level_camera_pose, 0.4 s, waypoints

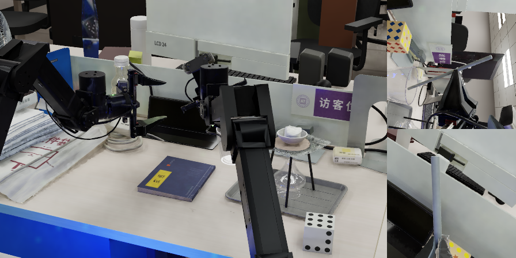R 51 518 1468, 2 14 99, 91 -42 4, 5. L -78 535 1439, 91 3 41, 0 -100 7, 86. Camera 699, 0 39 92, 100 0 0
R513629617502514599591458504005 L480634610591503541500400507086

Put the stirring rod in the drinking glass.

R514634616504507600591458500000 L480634610591503541500400507087
